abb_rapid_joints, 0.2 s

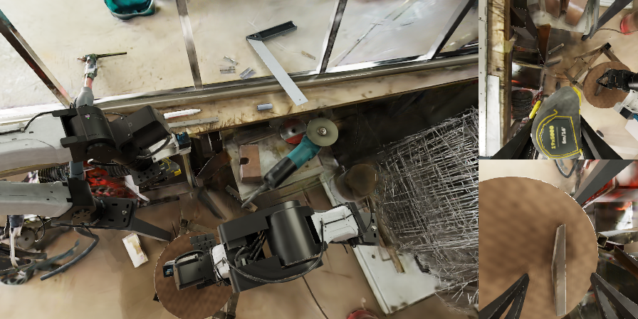R joints 110 131 52 9 12 2, -95 50 -10, 9 39 -92, 96 22 18, 90. L joints -59 65 42 -55 1 3, 105 143 204, 9 -17 -98, -89 -46 0, 55. Camera -101 -67 823, 37 2 -93, 6 -100 0
T_ROB_R: MoveAbsJ [109.6,131.4,52.0,9.3,12.4,2.3], vmax, fine, tool0;
T_ROB_R: g_MoveTo 90.1;
T_ROB_L: MoveAbsJ [-58.9,65.3,41.7,-55.1,0.9,3.3], vmax, fine, tool0;
T_ROB_L: g_MoveTo 54.9;

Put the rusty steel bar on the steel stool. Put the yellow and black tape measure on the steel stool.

T_ROB_R: MoveAbsJ [109.4,126.3,49.2,4.7,12.3,5.2], vmax, fine, tool0;
T_ROB_R: g_MoveTo 90.3;
T_ROB_L: g_MoveTo 13.9;
